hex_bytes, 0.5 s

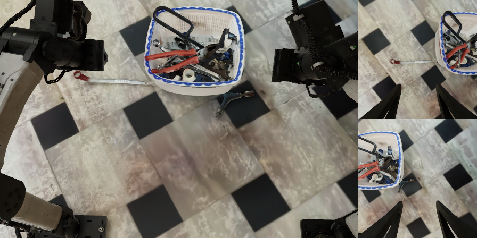R 212 653 356, -5 91 42, 99 9 -8, 64. L -257 661 412, 12 89 44, 99 -7 -11, 65. Camera 884, -6 94 35, 100 6 0

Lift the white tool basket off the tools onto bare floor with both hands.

88764CA1084B80F8826EC984A03ABE78283682670C
